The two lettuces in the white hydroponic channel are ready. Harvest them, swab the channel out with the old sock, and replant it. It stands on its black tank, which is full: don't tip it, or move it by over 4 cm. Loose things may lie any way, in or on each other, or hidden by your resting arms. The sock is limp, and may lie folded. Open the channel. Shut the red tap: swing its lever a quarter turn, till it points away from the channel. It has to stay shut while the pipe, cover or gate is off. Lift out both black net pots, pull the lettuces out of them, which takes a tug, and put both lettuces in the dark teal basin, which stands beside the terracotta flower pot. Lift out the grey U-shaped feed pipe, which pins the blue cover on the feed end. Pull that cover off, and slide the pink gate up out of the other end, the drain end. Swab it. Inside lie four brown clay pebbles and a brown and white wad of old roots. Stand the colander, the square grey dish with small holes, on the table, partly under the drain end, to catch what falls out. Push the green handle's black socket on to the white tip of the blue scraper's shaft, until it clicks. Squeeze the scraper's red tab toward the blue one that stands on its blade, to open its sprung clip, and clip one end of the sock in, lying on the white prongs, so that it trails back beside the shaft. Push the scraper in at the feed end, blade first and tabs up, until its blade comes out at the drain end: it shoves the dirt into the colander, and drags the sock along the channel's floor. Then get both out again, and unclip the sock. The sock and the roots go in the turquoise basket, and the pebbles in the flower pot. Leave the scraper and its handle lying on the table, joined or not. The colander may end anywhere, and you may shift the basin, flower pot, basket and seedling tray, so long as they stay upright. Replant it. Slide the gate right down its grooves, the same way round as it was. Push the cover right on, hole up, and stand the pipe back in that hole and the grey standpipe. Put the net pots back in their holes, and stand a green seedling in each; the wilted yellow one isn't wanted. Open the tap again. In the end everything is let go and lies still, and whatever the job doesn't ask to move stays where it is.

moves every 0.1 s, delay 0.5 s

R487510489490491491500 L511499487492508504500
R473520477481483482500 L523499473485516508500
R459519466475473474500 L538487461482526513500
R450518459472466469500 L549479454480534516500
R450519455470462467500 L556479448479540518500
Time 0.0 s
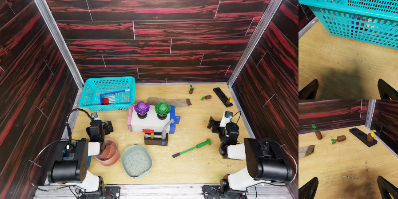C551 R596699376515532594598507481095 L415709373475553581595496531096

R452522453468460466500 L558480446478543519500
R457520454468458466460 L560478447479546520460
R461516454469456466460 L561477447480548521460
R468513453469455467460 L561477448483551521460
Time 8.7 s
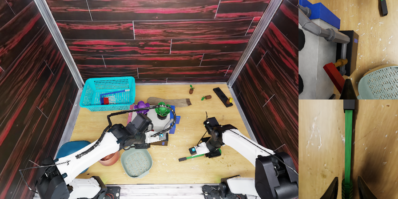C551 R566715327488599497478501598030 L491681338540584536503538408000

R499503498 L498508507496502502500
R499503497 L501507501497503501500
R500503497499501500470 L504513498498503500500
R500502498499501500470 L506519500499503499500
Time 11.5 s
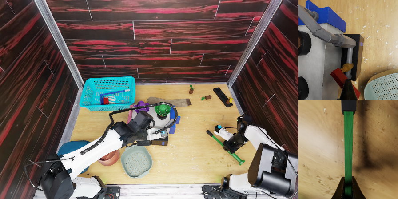C551 R602712335492599507589504545009 L495683341541584537503539408000

R514503510504505496492 L498502501
R514513513505502495492 L498502501
R511518509504501496492 L498502501
R506519503502501498492 L498502501
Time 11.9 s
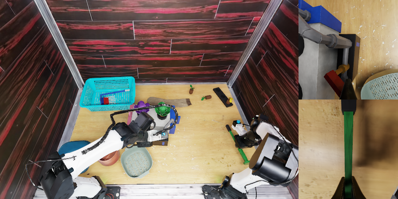C551 R617712339496599509600503506009 L495685340541584535502537407000

R505510502 L498501500
R507503504502500498492
R506502502
R506502502
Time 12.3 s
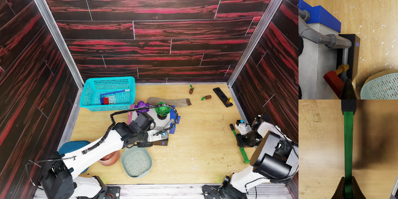C551 R619716340497599511600502502009 L495685340541584534502537407000

R506502502
R506502502
R506502502
R506502502
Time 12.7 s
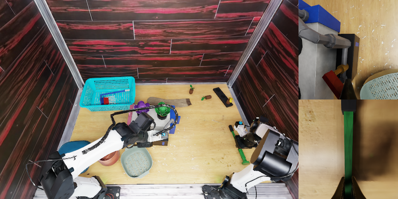C551 R619718340497599511600502502009 L495685340541585534502537407000

R506502502501500498522 L497491498499500501500
R506502502501500498522 L495483495497499503500
R506502502501500498518 L498470498499500501500
R505500501 L505458503502500498500
R505500501 L508464505503500496500
R505500501 L507476504502500496500
R505500501 L501487508501502497500
R505500501 L498490514501504496500
R502487497499501499500 L495489521502504496500
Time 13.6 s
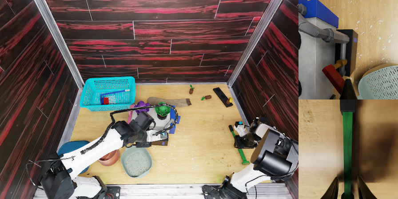C551 R619718340497599511600502502029 L493681339537587533501535406000

R498475492497501500500 L494488525503504495500
R493463506498501499500 L495487525503504495500
R490452523500500496500 L496485525503503494500
R481455549504498493500 L502483519503503494500
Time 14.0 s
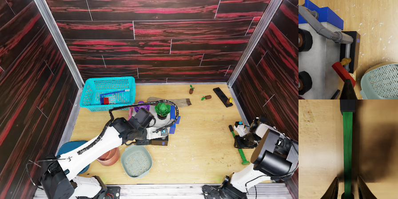C551 R619718340497599511600502502029 L491678340536587534502535407000

R471463563505496492500 L507482512504504493500
R462476567505497493536 L511482506504505493500
R459486568504500495536 L511483505503504493500
R457491567505502495520 L512486507504503493500
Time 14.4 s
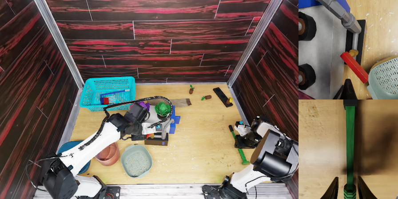C551 R618714340497600508600503501029 L486680346534588533503535406000

R455490569508504495500 L512489509505503493500
R451491567510505495500 L511495509505503493500
R449492567512506496500 L510502508505502494500
R445494566514507498500 L508510506503502495500
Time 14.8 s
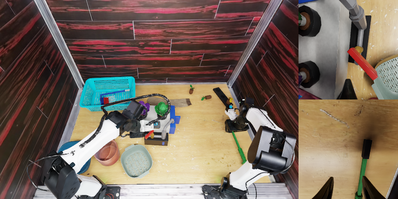C551 R604704364502599514599496511064 L484680348534588533503534406000

R443495565516508499500 L507512504502502496500
R439495561517509500500 L506510503502502496500
R436494560517509501500 L505510503502502497500
R433494557518510503500 L505506503501501497500
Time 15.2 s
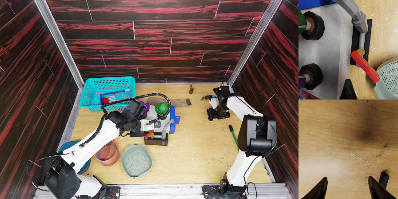C551 R588704381504598518599493513065 L486679350537586535503536407000

R431494554519510504500 L506500504502501496500
R430495547518510506500 L506497504502501496500
R428494543518509507500 L506497504502501497500
R435493536516507507500 L505497503502501497500
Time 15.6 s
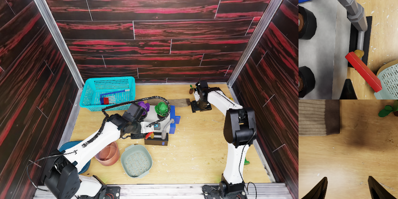C551 R567707398505596528599492510065 L486685349537586534502536407000

R442493531515504506500 L505497503501502497500
R466491522511504504500 L505498502501502497500
R485489517509504502500 L503499501
R498488514507504501500 L502499501
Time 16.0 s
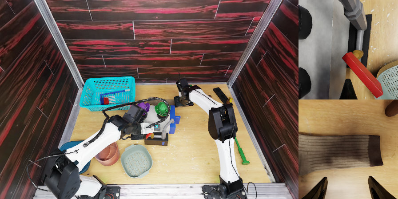C551 R540710413502591541600496504065 L486686349537586534502536407000

R502487514507503500500
R501487514507503500500
R501487513506502500500
R501489512505502500500
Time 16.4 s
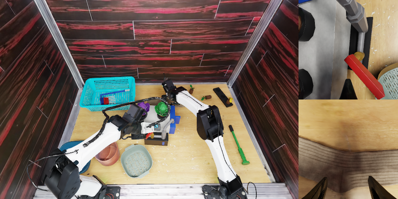C551 R524711416498588547600501503065 L487685350539585535502537407000

R501494508504501500500
R502500503
R502503500
R502505498
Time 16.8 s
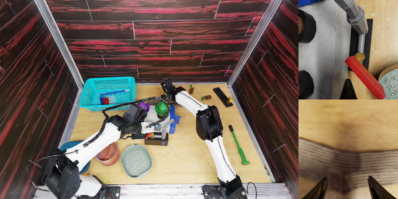C551 R524710417499587549600501502065 L487685350540585535502537407000

R503505497
R502505497
R501502498
hold
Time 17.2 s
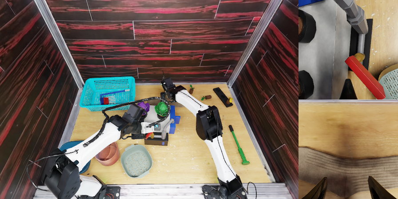C551 R523707420499584554600501500065 L487685350540585535502537407000

hold
hold
hold
hold
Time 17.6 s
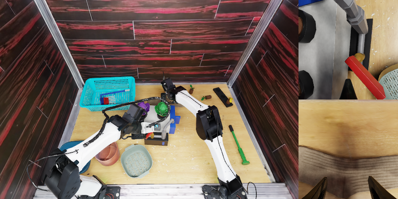C551 R524708420499585553600501500065 L487685350540585535502537407000

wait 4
R500506503500501501500 L499501497500499500500
R500512506501502501500 L499501494
R501519506 L500501489
R501525506 L501502484500498500500
R502526503500502500500 L503500482
R503525501499502500500 L505498482
R503524497497501499500 L507497485501497500500
R504524493495501499500 L509499484
R505525491493501498500 L513500483
R505527488492501498500 L515500482
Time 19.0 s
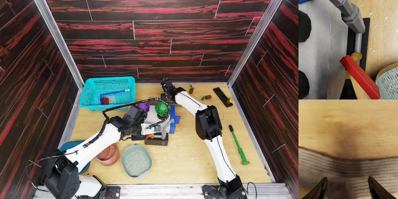C551 R524712421499585553600501500065 L487687347540585534502536407000

R506529487492500498500 L514500484499501498500
R507532484490500497500 L513500486
R507532485490500497500 L509500490
R507531485490500497500 L509500490499502498500
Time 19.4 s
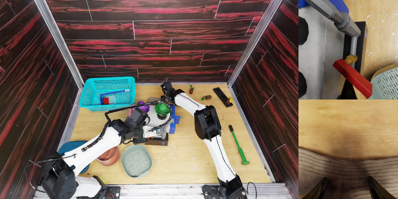C551 R525716420500586552600500499065 L489686345538585536503538408000

R520534479488501495500 L509500490499502497500
R534537473485502492500 L509499491499502497500
R543536468481502493500 L509499491499503497500
R551535463477502493500 L510499491499503497500
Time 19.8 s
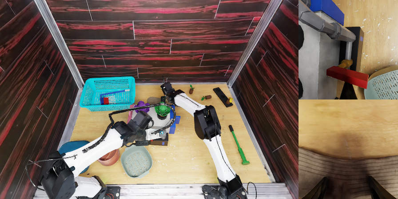C551 R525717420500586551600500499065 L492686342537585537503538408000

R556534458474501494500 L509499491499503496500
R555533453473500494500 L509499491498503496500
R551532449472499495500 L509499492498503496500
R548531448472498495500 L510498493499503496500
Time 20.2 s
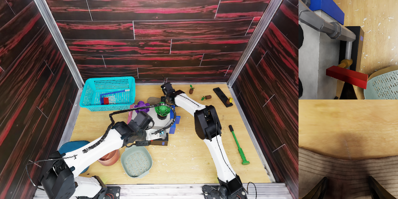C551 R526717420500586552600500499065 L491686342536586537504538408000

R544530446472498496500 L509498494499503496500
R543529445473498496500 L509498494499503496500
R540528441473498496500 L509498494499503496500
R538527438473498497500 L509498494499503496500
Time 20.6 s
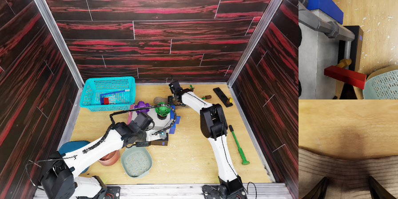C551 R538717418502589545600500496065 L491686342536586537504538408000

R534526435474498497500 L509498494499503496500
R531525433474498498500 L509498494499504496500
R528524433475498498500 L510497494499504496500
R525523433477497498500 L509497494499504496500
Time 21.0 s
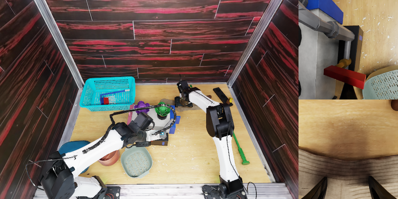C551 R549717414501593537600500496065 L491686342535586537504538408000

R523522431478498498500 L510497494499504496500
R522521430480498498500 L509497494499504496500
R518521437482498498500 L509497494499504496500
R515520443483498498500 L510497494499504496500
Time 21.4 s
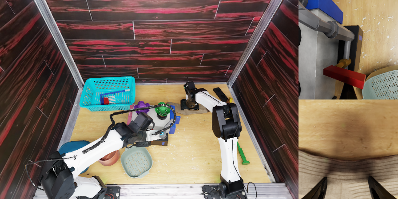C551 R558717405501596528600500496065 L491687341535586537505538408000

R510519458486498499500 L510497494499504496500
R506517468488498499500 L509497494499504496500
R504517472488498499500 L509497494499504496500
R504517472488498499500 L510497494499504496500
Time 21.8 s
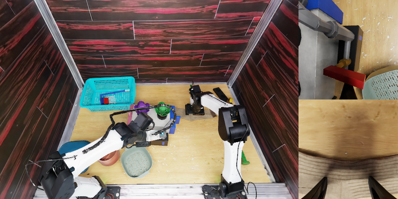C551 R563717394501597523600500495065 L491687341535586537505538408000

R504517472488498499500 L510497494499504496500
R504517472488498499500 L509497494499504496500
R504517472488498499500 L509497495499504496500
R504517472488498499500 L510497494499504496500
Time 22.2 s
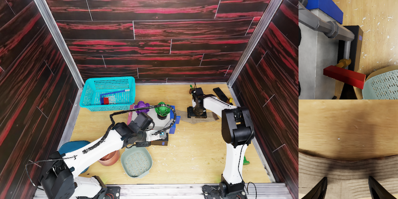C551 R565718390501598521600500496065 L491687341535586537505538408000

R504517472488498499500 L509497494499504496500
R504517472488498499500 L510497494499504496500
R504517472488498499500 L509497494499504496500
R504517472488498499500 L509498494499504496500
R504517472488498499500 L503495494498504498500
R504517472488498499500 L496492493496505500500
R504517472488498499500 L489481490496508503500
R504517472488498499500 L481468491497509506500
R504517472488498499500 L479455488502515512500
R504517472488498499500 L476450483505521518500
R504517472488498499500 L482465474506531525530
R504517472488498499500 L488482468507538531530
R504517472488498499500 L496510467505542535521
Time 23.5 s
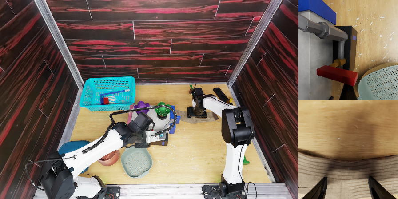C551 R565718390501598521600500496065 L491685338536588531499534406000

R504517472488498499500 L500528472505544537500
R504517472488498499500 L500540478504544538500
R504517472488498499500 L500542482504545538500
R504517472488498499500 L497540488502543537500
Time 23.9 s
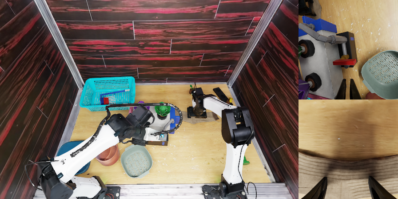C551 R565718390501598521600500496065 L492668331535590526468538413029

R504517472488498499500 L494538493501542537500
R504517472488498499500 L491531498500534533500
R504517472488498499500 L491525501500527529500
R504517472488498499500 L488511505501517521500
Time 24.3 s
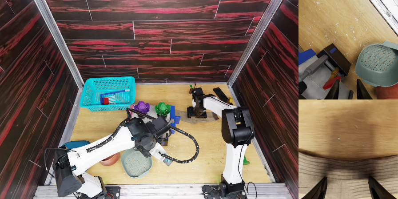C551 R565718390501598521600500496065 L499680319514598514423520440030

R504517472488498499500 L485501508503510514500
R504517472488498499500 L482495509503505510500
R504517472488498499500 L483494509503503509500
R504517472488498499500 L484494509503502508500
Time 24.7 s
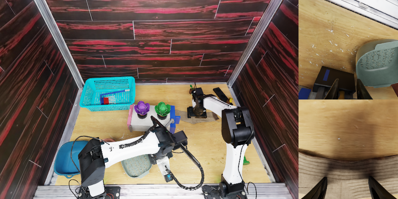C551 R565718390501598521600500496065 L502694314490599510404493473030

R504517472488498499500 L484494509503502508500
R504517472488498499500 L486495507503501507500
R504517472488498499500 L489497504502501506500
R504517472488498499500 L492498503501500504500
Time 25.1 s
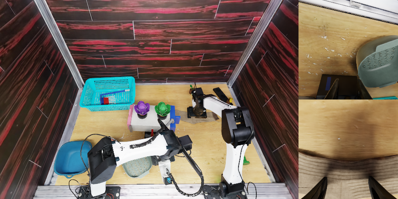C551 R565718390501598521600500496065 L503696314486598510403488479030

R504517472488498499500 L496499502
R504517472488498499500 L499501501
R504517472488498499500
R504517472488498499500 L501502501
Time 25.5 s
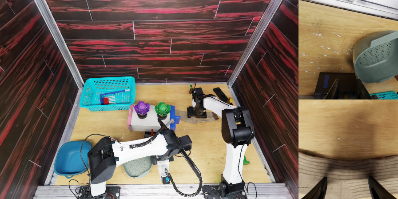C551 R565718390501598521600500496065 L500695315482597513403484481030

R504517472488498499500
R504517472488499499500
R504517472488498499500
R504517472488498499500
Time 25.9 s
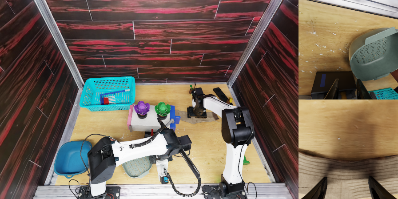C551 R565718390501598521600500496065 L499694315479597514403482482030

R504517472488498499500
R504517472488498499500 L503508502501500497500
R504517472488499499500 L504517504501501496500
R504517472488499499500 L501526504501501496500
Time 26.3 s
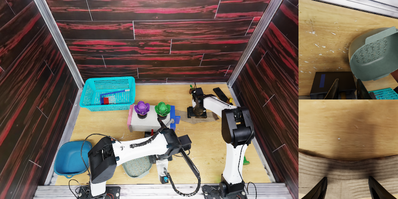C551 R565718390501598521600500496065 L499694316478597513404481481030

R504517472488498499500 L497532504
R504517472488499499500 L495530503501501498500
R504517472488499499500 L496526503
R504517472488498499500 L496519502501501499500
R504517472488498499500 L495514501
R504517472488498499500 L496509501
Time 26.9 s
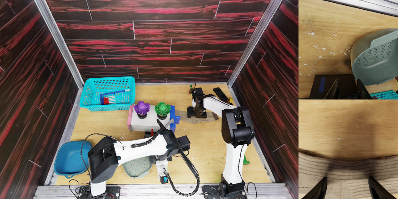C551 R565718390501598521600500496065 L498699316479597513403482481030

R504517472488499499500 L496507500
R504517472488498499500 L498503500
R504517472488498499500 L498502499
R504517472488499499500 L497502499
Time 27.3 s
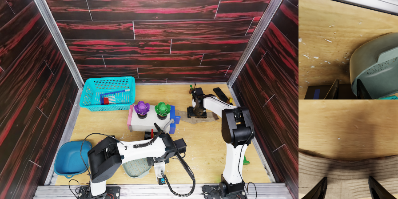C551 R565718390501598521600500496065 L497706317479597513403482481030

R504517472488499499500 L497502499
R504517472488499499500
R504517472488498499500 L501498500
R504517472488498499500 L501497500
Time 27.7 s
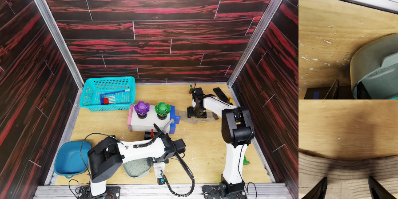C551 R565718390501598521600500496065 L496708317480597513403482482030

R504517472488499499500 L501497500
R504517472488499499500 L501497500
R504517472488499499500
R504517472488498499500
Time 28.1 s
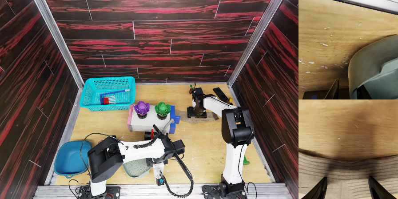C551 R565718390501598521600500496065 L495709317479597513403481482030

R504517472488499499500
R504517472488499499500 L500500500499500501470
R504517472488499499500 L500500500499500501470
R504517472488498499500 L500500500499500501488
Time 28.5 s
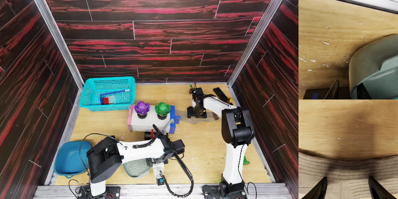C551 R565718390501598521600500496065 L496709317480597514403483482030

R504517472488499499500 L502501500
R504517472488499499500 L502501500
R504517472488499499500 L502501500
R504517472488499499500 L499488498499498501497
